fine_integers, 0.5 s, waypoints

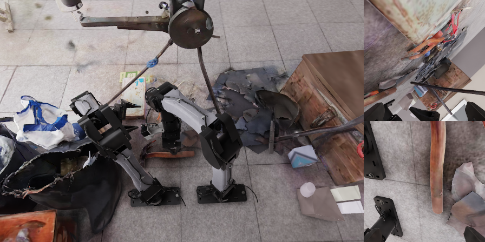R 184 53 128, -32 -8 -94, 95 -4 -32, 92. L 317 212 114, 26 -82 -51, 70 -20 69, 91. Camera -127 40 905, 46 -3 -88, -4 -100 1
18442,5261,12778,-21105,-20463,4316,9166,31723,21188,11352,18705,9762,-2021,9126

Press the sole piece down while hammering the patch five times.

done
